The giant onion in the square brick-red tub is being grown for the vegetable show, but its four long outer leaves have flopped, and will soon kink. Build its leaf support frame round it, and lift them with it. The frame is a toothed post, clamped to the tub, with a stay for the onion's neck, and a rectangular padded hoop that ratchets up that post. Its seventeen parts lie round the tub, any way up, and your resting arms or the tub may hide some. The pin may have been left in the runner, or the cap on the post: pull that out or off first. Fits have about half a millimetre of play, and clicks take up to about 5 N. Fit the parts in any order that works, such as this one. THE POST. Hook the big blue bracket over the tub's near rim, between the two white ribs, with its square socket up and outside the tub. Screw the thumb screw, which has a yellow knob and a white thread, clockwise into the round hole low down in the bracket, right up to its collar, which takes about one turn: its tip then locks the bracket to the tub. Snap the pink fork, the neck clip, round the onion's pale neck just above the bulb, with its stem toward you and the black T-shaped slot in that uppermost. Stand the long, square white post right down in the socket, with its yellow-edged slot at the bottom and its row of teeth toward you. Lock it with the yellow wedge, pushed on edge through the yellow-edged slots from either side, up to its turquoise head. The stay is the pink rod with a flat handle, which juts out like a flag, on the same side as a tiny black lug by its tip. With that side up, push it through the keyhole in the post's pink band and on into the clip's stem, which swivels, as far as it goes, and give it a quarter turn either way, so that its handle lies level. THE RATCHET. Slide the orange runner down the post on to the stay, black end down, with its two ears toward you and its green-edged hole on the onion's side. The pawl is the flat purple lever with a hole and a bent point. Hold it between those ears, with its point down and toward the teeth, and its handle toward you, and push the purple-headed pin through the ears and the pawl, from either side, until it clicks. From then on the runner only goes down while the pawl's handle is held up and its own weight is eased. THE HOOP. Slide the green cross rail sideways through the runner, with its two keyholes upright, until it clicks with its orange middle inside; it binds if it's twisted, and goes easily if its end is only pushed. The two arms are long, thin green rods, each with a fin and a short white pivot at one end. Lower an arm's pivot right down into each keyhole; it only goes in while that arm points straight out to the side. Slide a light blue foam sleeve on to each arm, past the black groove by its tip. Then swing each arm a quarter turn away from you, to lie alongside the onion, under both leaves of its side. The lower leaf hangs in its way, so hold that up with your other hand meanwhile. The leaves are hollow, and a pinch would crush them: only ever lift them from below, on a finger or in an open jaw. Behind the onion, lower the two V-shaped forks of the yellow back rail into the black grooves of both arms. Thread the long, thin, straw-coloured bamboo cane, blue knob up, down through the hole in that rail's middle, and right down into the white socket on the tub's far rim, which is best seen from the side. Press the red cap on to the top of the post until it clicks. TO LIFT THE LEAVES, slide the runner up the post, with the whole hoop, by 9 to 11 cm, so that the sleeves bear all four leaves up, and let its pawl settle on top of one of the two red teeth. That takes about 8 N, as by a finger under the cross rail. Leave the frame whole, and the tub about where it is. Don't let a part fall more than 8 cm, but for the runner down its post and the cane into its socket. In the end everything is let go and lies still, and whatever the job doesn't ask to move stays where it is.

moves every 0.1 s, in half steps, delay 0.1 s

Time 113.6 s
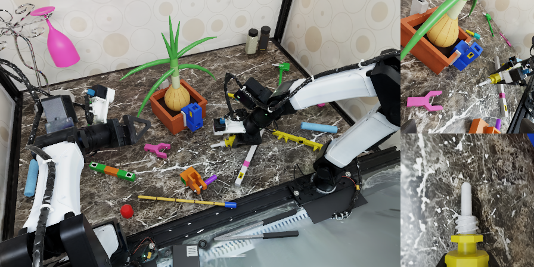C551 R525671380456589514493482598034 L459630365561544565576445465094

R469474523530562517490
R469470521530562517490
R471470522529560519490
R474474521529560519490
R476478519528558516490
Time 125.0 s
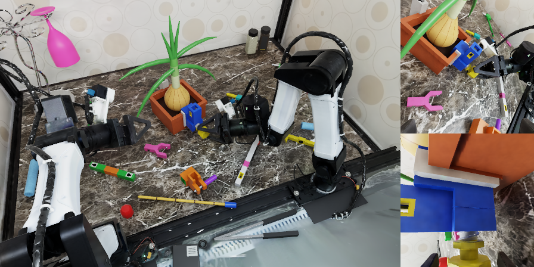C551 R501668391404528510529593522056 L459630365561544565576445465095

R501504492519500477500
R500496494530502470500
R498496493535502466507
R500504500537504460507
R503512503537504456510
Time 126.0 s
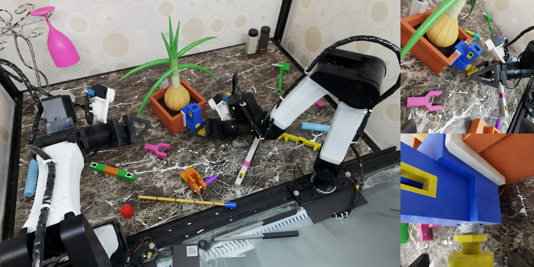C551 R500670390423557527563562547076 L459630365561544565576445465095

R509496510542506459500
R509496510542504459500
R511496510542504459500
R511492512542504459500
R511490512542504459500
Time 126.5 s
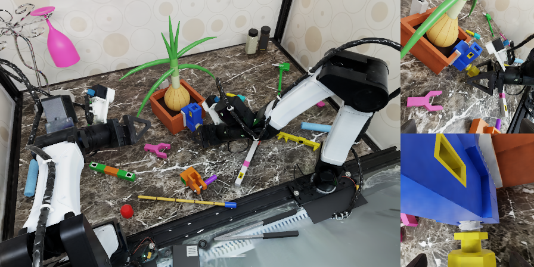C551 R501671390438566542575533558078 L459630365561544565576445465095

R511492512540504459500
R513496511540504457500
R513502511540504457500
R516506510541504455500
R516502510541504455500
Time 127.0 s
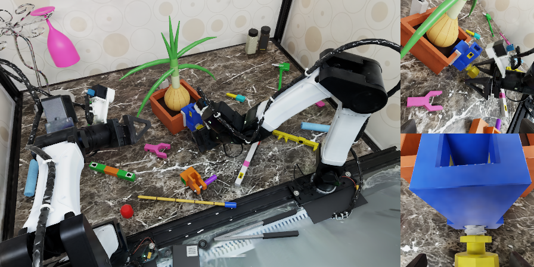C551 R500670390453567558579502561078 L459630365561544565576445465095

R516496510540502457500
R514494509540502457500
R514494509537502462500
R512494508531502466500
R512494508522502478460
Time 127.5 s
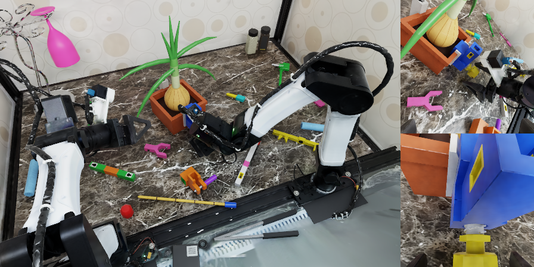C551 R501671391468563571576472559078 L459630365561544565576445465095

R510492508515502486460
R507492505510502491460
R504494501507500492461
R503496499506500494467
R503496499506500494467
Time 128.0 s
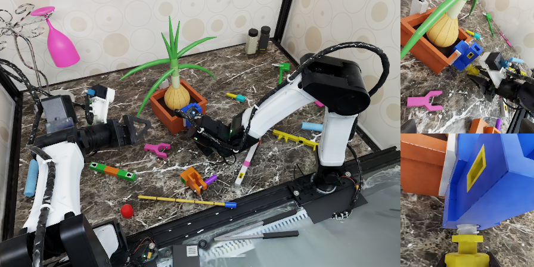C551 R502670392471561574574465557034 L459630365561544565576445465095

R500496500504500495467
R494486506499502508490
R487478514496504524490
R485478514487504536490
R483476511477502547490
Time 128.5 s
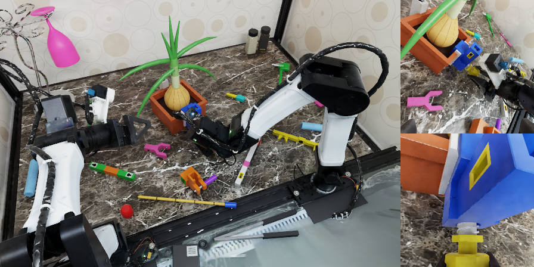C551 R502670392470561573575468558034 L459630365561544565576445465095

R484476509470502555490
R484474509468502561490
R484474509468504561490
R484472509468504563490
R484472509466504560490
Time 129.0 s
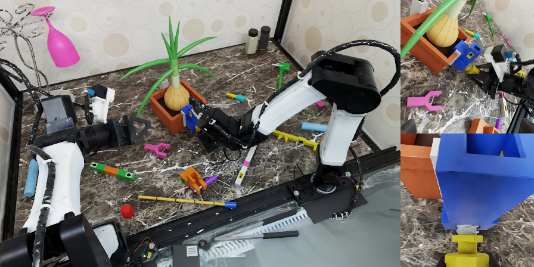C551 R502670392455564562579495562034 L459630365561544565576445465095

R485470512466504562490
R485470512466504560490
R487470512468504561490
R489470513468504561490
R489470513468504561490
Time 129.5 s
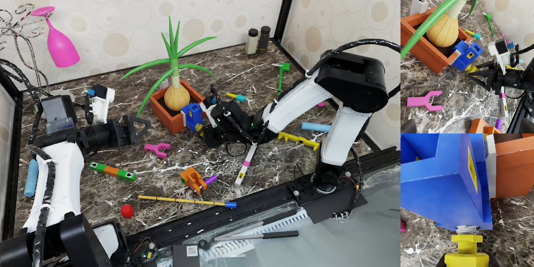C551 R501670391436561548575532558034 L459630365561544565576445465095

R491470514467504558490
R491470514467504558490
R493472514468504556490
R495472515468504556490
R494472517468506556490
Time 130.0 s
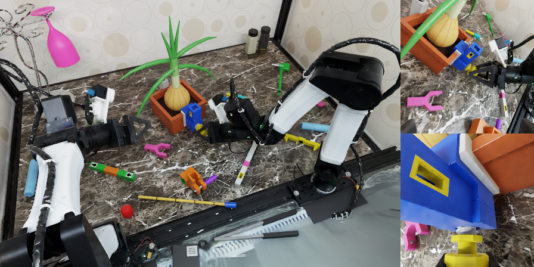C551 R500670391423552537563560549034 L459630365561544565576445465095

R497474516468506556490
R498478512471504547490
R499484508474504538490
R501488504477502528490
R502492501477500524490
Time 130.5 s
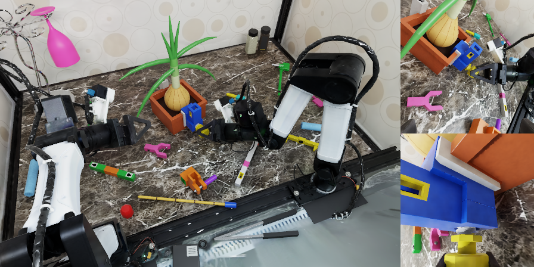C551 R500669391413539530548579538034 L459630365561544565576445465095

R503498499478500522490
R504498499481500517490
R504498499488500511490
R504498499489500507490
R504500499492500504490
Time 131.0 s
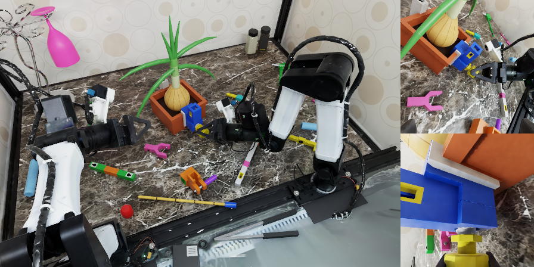C551 R500669391410534528542585532034 L459630365561544565576445465095

R504500499492500504490
R504500499494500504490
R504500499494500504490
R504500499495500502490
R504500499
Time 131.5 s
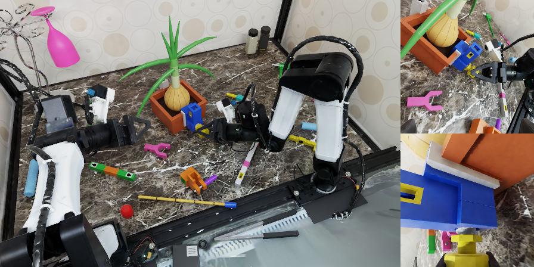C551 R500669391410533527541586531034 L459630365561544565576445465095

R504500499
R501500498497500501490
R496500499500500500490
R496500499500500500523
R498500499500500500523
R499500502500500500521
hold
R499496496
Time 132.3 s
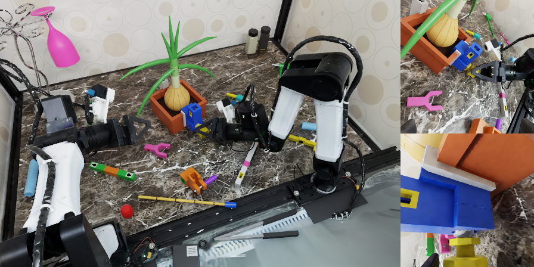C551 R500670392411534529543585530056 L459630365561544565576445465095

R498496495
R498496495505496498500
R499496496510498491500
R499496497518498479509
R499492497528498469508
R503494499532498462510
R506502500533498459507
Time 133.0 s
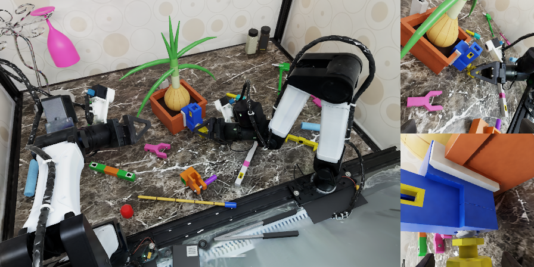C551 R499668391414541531551577538066 L459630365561544565576445465095

R512510502535500455510
R512512502535500453507
R512508502535500453506
R511502504535500453500
R513500505535502455500
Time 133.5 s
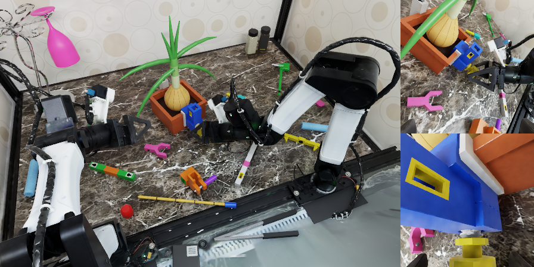C551 R499670391426555540567553551078 L459630365561544565576445465095

R515500505535502455500
R518500504537502456500
R517496506537502456500
R514492507537502456500
R514492509537502456500
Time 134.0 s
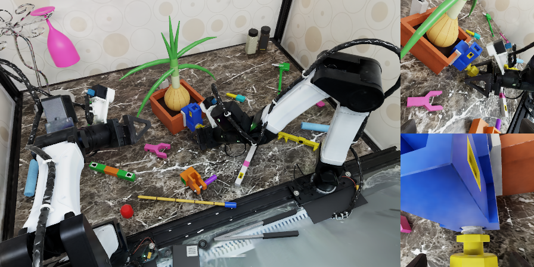C551 R499671391442563551577523559078 L459630365561544565576445465095

R516494510537502456500
R520502509535504453500
R521508507534504450500
R521506507534504450500
R521502507536502451500
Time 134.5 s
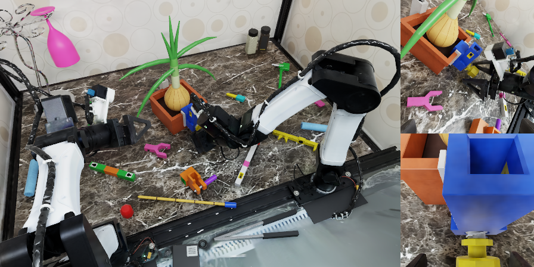C551 R499670391457564564579492561078 L459630365561544565576445465095

R521500507536502451500
R521500505536504451500
R521498507536504451500
R521496507532504458500
R521494507527502465500
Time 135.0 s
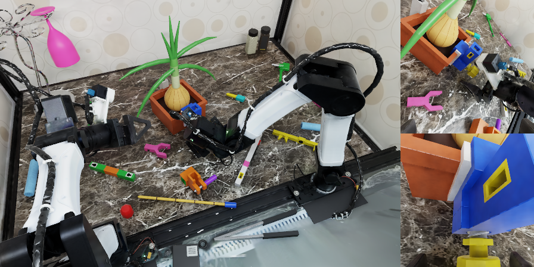C551 R500670391473559576573461556078 L459630365561544565576445465095

R520494505519502475460
R516494503514502484460
R512494502508502488460
R506496500505500491461
R503498497505498493467
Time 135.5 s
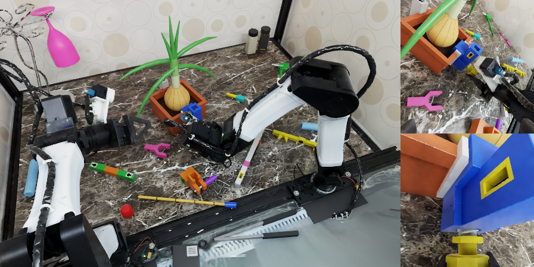C551 R502670392479556580569451552034 L459630365561544565576445465095

R503498497504498495468
R503498497504500495468
R496492505499502508490
R490484509495504520490
R490482511486502533490
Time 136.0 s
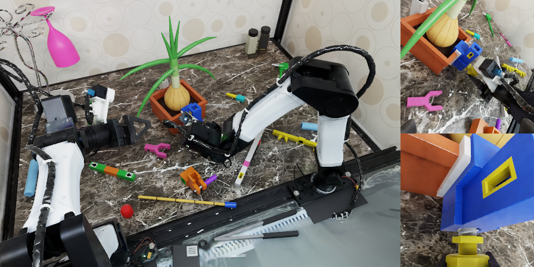C551 R502670392479555581569449552034 L459630365561544565576445465095

R488482511478502545490
R487482506468500555490
R485480505467502558490
R485478505464502560490
R485478507466502560490
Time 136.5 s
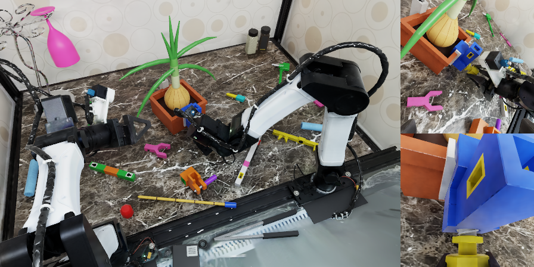C551 R501670392467561572576473558034 L459630365561544565576445465095

R485476507466502560490
R485476507466502560490
R487474508466502560490
R486474510466502560490
R486474510467502558490
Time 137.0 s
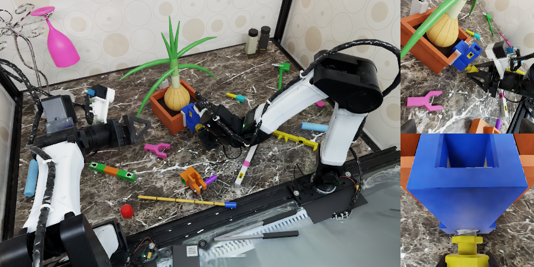C551 R501670392450564559579506561034 L459630365561544565576445465095

R486472510467502558490
R488472511467502558490
R490472511466502560490
R490472511466502560490
R490472511465502558490
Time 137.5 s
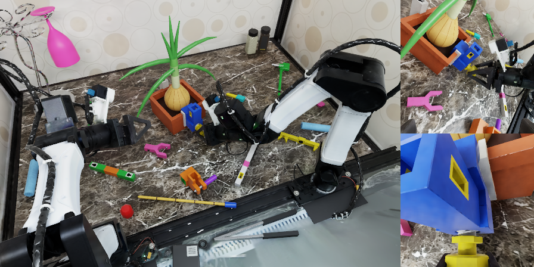C551 R500670392433559546573539556034 L459630365561544565576445465095

R492474512466502556490
R494474513468502556490
R494476513468504556490
R495476513468504556490
R495476513466504554490
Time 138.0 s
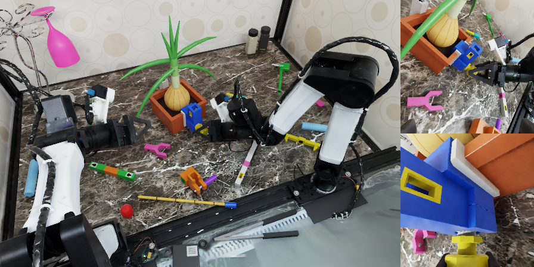C551 R500669392419546535558567545034 L459630365561544565576445465095

R497476514464504553490
R499482510471502541490
R498486506477500528490
R500492500483500517490
R501496496485498512490
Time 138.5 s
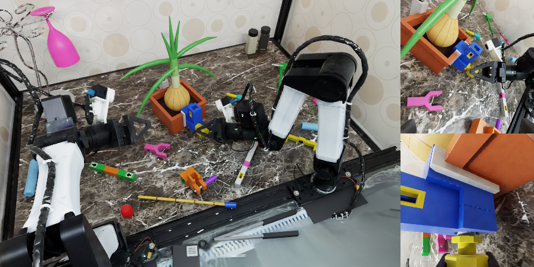C551 R500669392411535529544583534034 L459630365561544565576445465095

R504500495488498509490
R504500495489498507490
R504500495492498506490
R503500497492496504490
R504500495492496504490
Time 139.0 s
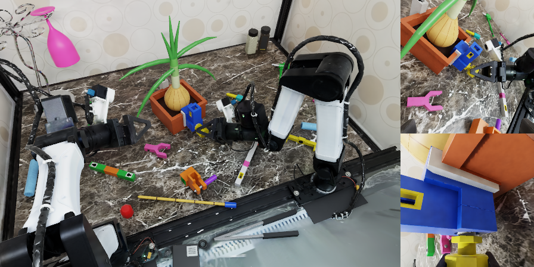C551 R500669392410534529542585531034 L459630365561544565576445465095

R503500497495496502490
R503502497495498502490
R503502497
R503502497
R503502497
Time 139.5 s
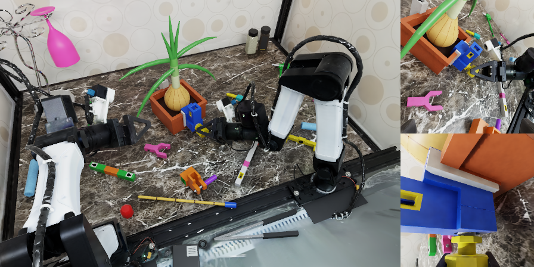C551 R500669392410533528541586530034 L459630365561544565576445465095

R503502497
R503502497
R503502497
R503502497
R503502497
hold
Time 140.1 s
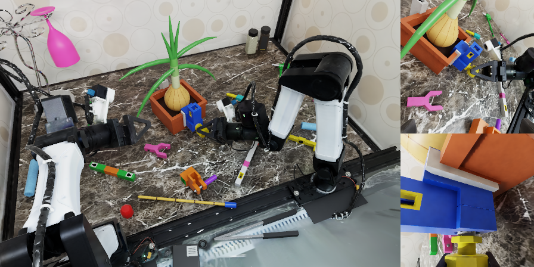C551 R500669392410533527540587530034 L459630365561544565576445465095

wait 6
R499502497
R495500496
R496500499500500500524
R497500501500500500524
R497498501500500500521
R490490505
R489486507502500505500
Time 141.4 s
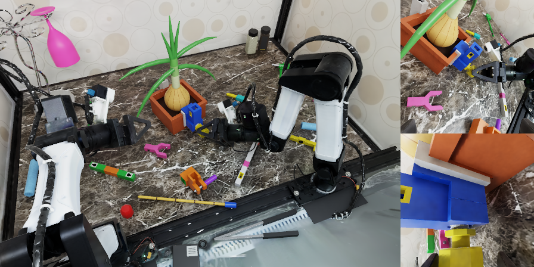C551 R501670391410535527542586528056 L459630365561544565576445465095

R489486507502500505500
R489486507509500499500
R489488507513500494500
R492488506521500482508
R494488504531500473508
R497490508536502464510
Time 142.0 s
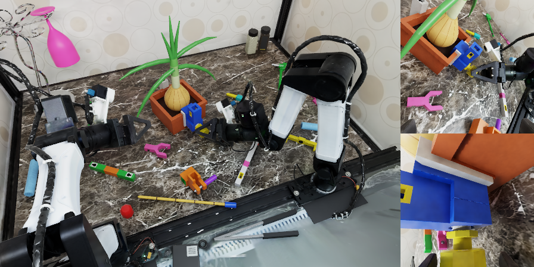C551 R500670390412539527547582533063 L459630365561544565576445465095

R499496510539502461506
R502500511539504456509
R506502513539504454507
R508500513539504454507
R507496515540504457500
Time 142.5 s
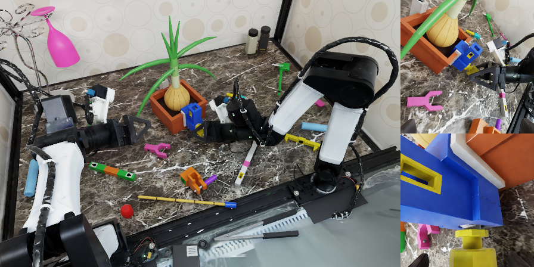C551 R499670390424554536565558549077 L459630365561544565576445465095

R507494515540504457500
R507492515540504457500
R507486515540504459500
R507482517542504459500
R509482518542504459500
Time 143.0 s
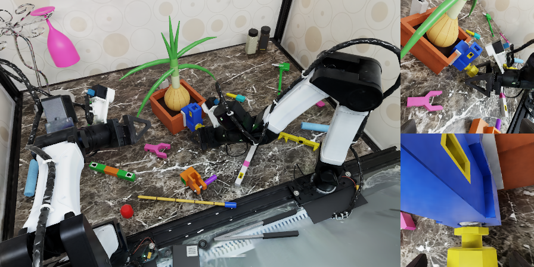C551 R500672390438564546575531558078 L459630365561544565576445465095

R509480518542504459500
R509482516540504459500
R511488517540506457500
R512494515539506454500
R514496515539506454500
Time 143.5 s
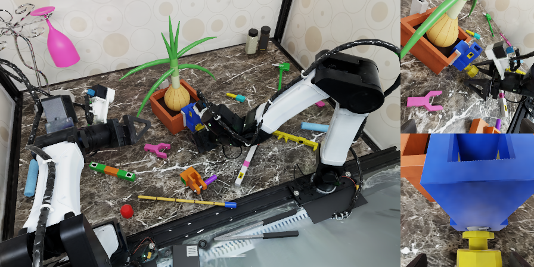C551 R500671390455565560578497562078 L459630365561544565576445465095

R516494516539506454500
R516490516539506454500
R514488515541504455500
R512486513541504455500
R512486513537504462500
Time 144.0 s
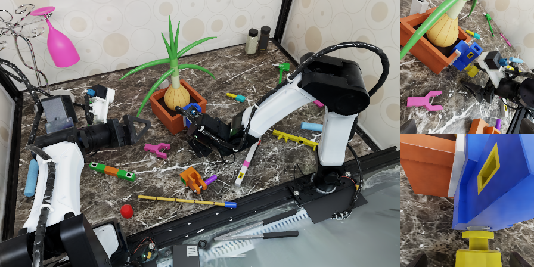C551 R500672391469563572574468559078 L459630365561544565576445465095

R512484513530504468500
R511484512522504478460
R507482511517504487460
R504484508513504492460
R499486504510502495461
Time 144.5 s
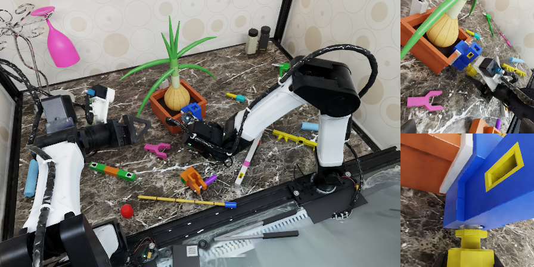C551 R502671392478558578570453554034 L459630365561544565576445465095

R496488501508500496467
R496488501508500496467
R496488501507500498467
R492486506501502509490
R488482509495504520490
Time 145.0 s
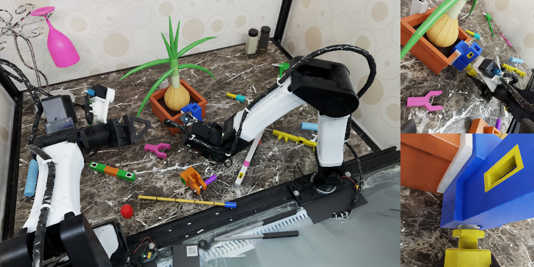C551 R502671392479557579568450554034 L459630365561544565576445465095

R488482509486504533490
R487482508476504545490
R485482505468502555490
R485482505465502558490
R485480505466502560490
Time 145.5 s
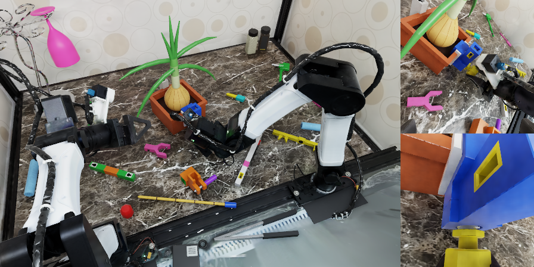C551 R502671392471562573574467558034 L459630365561544565576445465095

R485480505466502560490
R485480505466502560490
R485478505465502558490
R487478506465504558490
R487476506464504560490
